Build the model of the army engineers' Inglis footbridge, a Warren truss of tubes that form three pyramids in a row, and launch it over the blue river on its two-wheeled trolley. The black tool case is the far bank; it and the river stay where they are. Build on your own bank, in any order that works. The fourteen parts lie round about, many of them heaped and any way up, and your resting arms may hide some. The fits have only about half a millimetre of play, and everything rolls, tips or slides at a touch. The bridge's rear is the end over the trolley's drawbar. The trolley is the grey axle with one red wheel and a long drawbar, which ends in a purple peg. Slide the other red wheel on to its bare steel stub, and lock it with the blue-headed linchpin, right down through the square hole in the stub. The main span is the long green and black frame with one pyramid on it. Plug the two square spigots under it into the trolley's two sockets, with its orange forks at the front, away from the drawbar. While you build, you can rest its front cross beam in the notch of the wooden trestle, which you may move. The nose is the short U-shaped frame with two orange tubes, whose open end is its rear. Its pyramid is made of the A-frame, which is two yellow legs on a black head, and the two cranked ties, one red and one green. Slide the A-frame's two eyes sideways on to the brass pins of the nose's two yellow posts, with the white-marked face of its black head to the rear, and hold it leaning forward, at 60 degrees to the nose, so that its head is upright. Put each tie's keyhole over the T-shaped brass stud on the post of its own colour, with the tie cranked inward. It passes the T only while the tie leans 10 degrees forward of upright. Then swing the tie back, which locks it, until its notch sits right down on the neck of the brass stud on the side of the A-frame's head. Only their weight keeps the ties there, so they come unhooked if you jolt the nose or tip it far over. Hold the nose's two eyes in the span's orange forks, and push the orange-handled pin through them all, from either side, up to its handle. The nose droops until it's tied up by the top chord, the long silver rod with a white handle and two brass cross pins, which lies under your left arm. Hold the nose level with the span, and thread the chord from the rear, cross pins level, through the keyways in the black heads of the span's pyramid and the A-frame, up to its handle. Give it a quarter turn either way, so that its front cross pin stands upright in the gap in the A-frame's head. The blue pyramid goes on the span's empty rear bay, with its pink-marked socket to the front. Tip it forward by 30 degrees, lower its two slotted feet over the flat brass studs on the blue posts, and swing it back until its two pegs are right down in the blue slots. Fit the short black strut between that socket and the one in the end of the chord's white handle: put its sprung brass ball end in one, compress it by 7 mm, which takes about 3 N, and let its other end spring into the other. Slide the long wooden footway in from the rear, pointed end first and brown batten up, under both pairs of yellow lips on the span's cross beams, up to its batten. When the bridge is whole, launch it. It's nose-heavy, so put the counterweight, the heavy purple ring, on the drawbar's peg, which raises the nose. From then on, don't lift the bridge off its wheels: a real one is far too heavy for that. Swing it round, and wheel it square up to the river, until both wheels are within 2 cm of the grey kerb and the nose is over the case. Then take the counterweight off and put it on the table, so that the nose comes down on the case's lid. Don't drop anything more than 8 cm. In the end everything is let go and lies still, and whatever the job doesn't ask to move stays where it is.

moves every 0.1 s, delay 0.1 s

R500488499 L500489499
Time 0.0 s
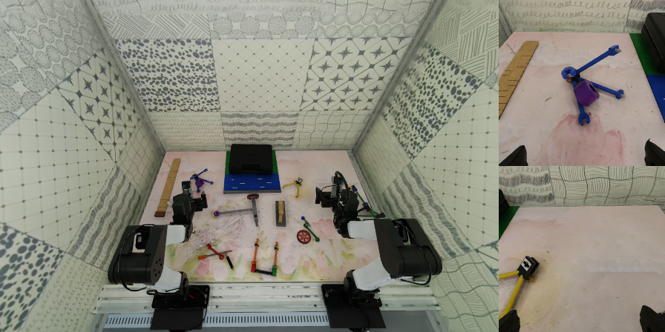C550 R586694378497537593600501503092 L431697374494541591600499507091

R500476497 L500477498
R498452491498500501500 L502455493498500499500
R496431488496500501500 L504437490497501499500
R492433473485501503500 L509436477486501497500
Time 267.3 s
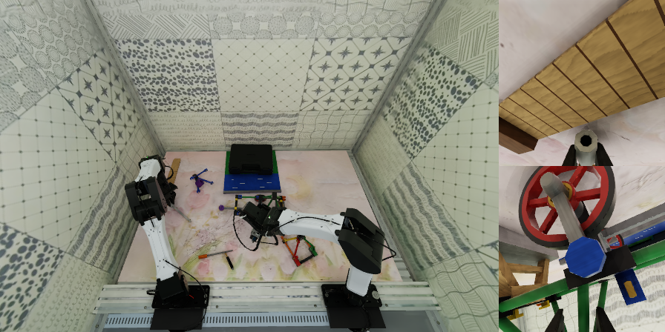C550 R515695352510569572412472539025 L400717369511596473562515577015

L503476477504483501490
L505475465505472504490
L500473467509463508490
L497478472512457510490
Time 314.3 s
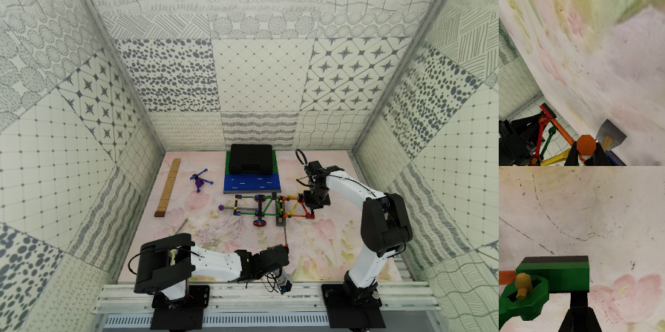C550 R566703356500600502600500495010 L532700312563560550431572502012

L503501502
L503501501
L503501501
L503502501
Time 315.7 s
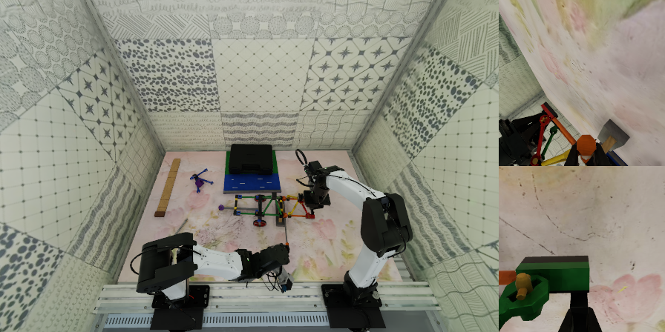C550 R566703356500600502600500495010 L533701312564558550432573502012

L500500505501500500490
L501498505
L502496506501500499490
L503495508
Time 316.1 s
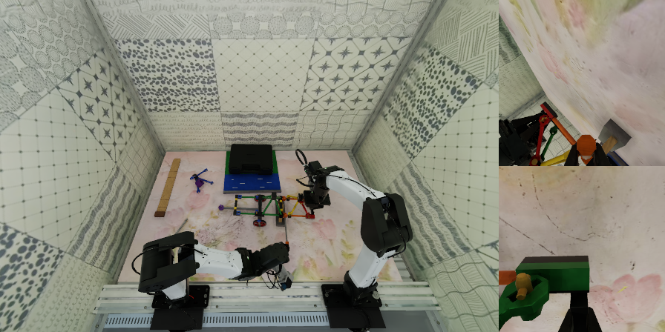C550 R566703356500600502600500495010 L534701314564558550432573503012

L504493508501500498490
L505494509
L504494510
L504494510
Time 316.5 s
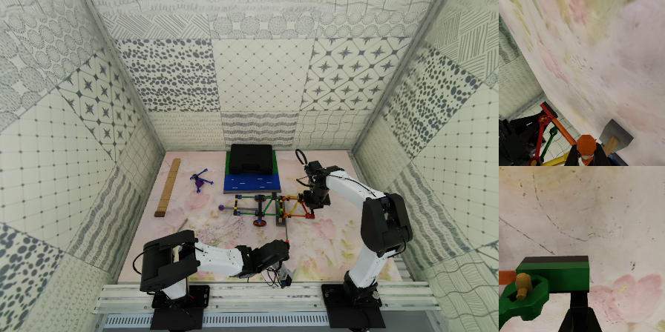C550 R566703356500600502600500495010 L534701316565559549432573503012

L504493511
L504493513
L503493511
L503493510
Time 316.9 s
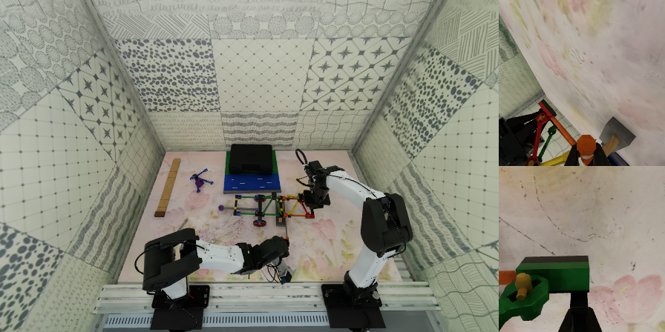C550 R566702356500600502600500495010 L534701319565559549432573503012

L503494511
L504494511
L504494511
L504494511
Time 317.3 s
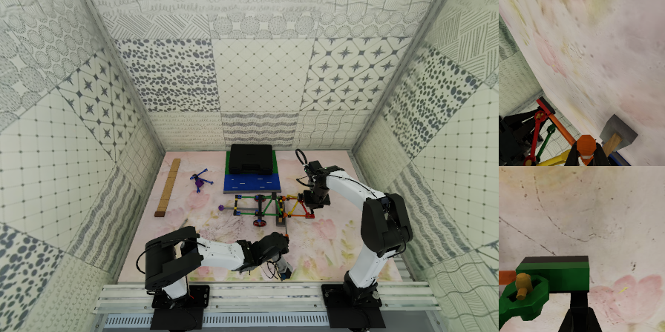C550 R566702356500600502600500495010 L534701321565558549432573503012

L503493510
L503493510
L503493510
L503494511
